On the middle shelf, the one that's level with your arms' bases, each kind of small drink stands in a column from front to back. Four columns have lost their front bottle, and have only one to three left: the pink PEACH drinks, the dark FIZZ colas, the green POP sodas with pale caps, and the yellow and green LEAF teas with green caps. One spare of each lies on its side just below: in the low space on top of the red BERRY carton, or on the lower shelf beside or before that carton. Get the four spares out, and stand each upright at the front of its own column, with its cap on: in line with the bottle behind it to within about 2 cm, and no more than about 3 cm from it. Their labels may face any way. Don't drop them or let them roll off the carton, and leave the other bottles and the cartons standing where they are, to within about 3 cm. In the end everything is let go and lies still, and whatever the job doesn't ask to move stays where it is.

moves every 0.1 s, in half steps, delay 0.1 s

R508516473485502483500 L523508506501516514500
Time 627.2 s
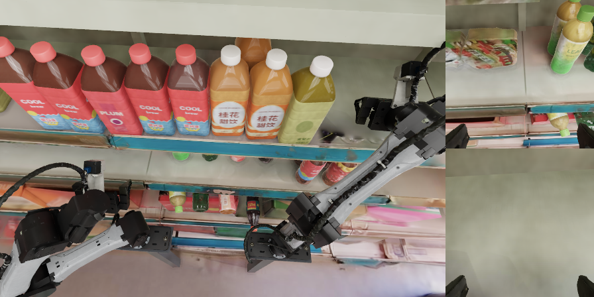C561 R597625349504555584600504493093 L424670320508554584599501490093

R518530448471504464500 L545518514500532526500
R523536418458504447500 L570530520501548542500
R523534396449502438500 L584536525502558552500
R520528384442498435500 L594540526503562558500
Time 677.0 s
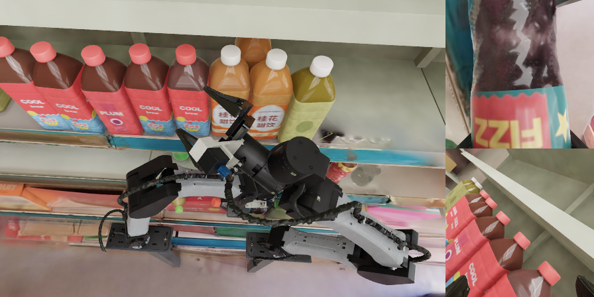C561 R488588320421470554555428541091 L515716318497599516492516402062

L545370555551560514490
L547384560556562521490
L547404562559564531490
L547414562561566537490
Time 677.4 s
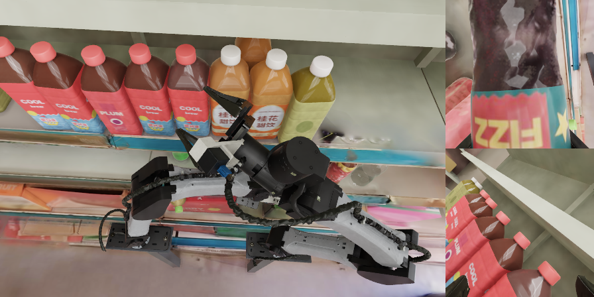C561 R488588320421470554555428541091 L524699325499592540464536414062

L543420559560566543490
L543420559558566545490
L545426555554564550490
L544428553553564554490
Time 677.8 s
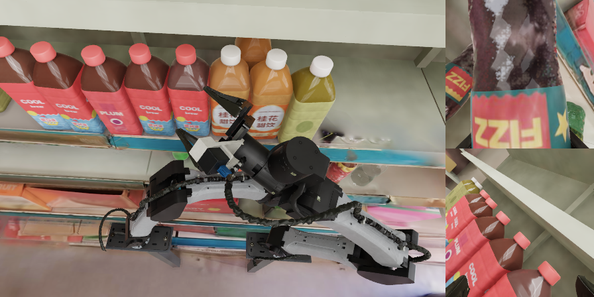C561 R488588320421470554555428541091 L532694332496579561431542441062

L542438547551562558490
L542442543547560562490
L539452535541556561490
L541460531535552559490
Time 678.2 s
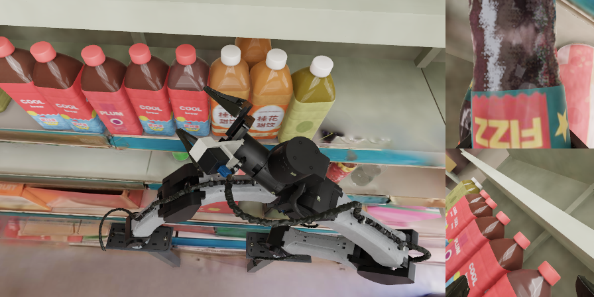C561 R488588320421470554555428541091 L537694338494566575407523472062

L534462521528544548490
L529462516523534536490
L519456510518522521490
L515448509517514509490
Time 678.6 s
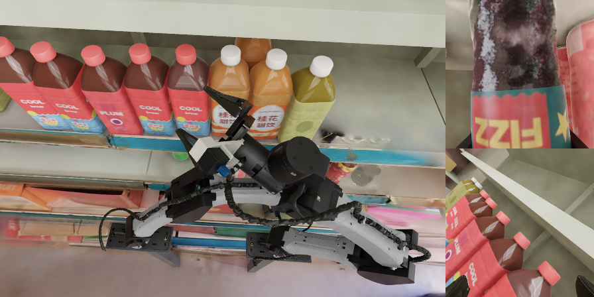C561 R488588320421470554555428541091 L541697340494560580400500493062

L511444507516508501490
L509444507516506497490
L509446507516504495490
L508448505514504495490
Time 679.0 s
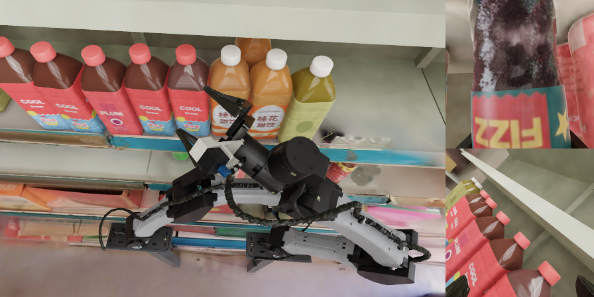C561 R488588320421470554555428541091 L542697341495558581400495497062

L506450505513502493490
L504456506509502493490
L498466504505500494490
L498472502503500494490
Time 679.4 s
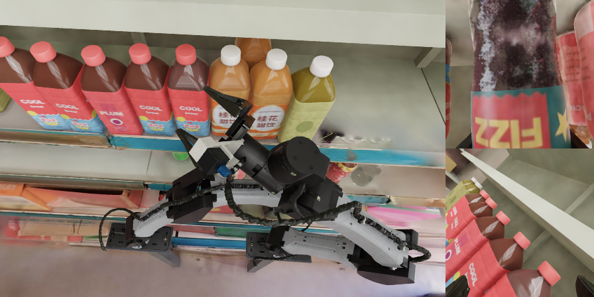C561 R488588320421470554555428541091 L543694341496555584400495499062

L496476502
L498484502
L498496500
L498508500
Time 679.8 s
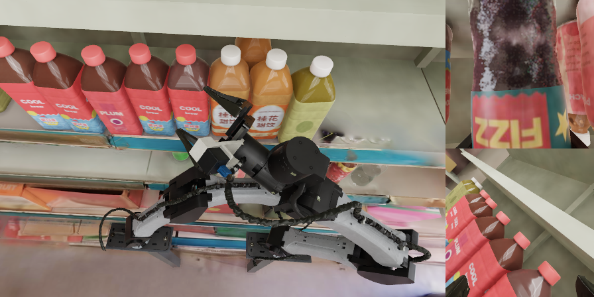C561 R488588320421470554555428541091 L543689341498553585400498499062

L498512498
L498510498
L505512510500500502490
L510512521504502500490
L509520533506502501490
L505528542506500505490
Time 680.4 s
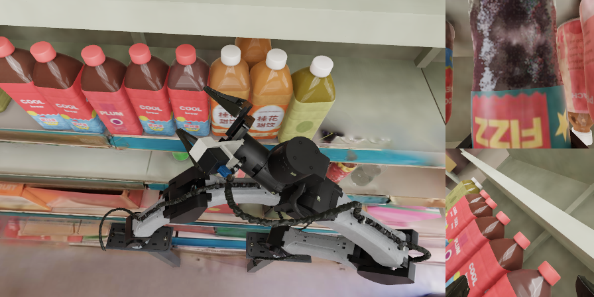C561 R488588320421470554555428541091 L544689342499553585400499500062

L500532544505498508490
L497532542505498508490
L500542528505500508490
L499550514503500508490
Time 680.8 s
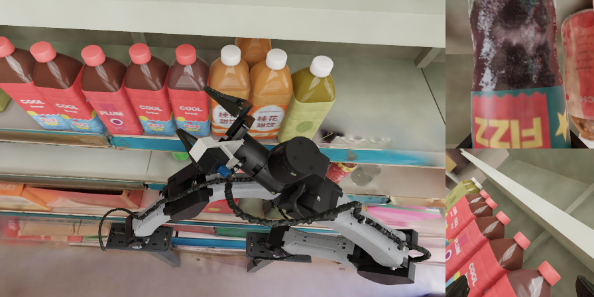C561 R488588320421470554555428541091 L543691348498551586400498499062

L500548506500500506490
L502546504
L502542504
L500538504500500506490
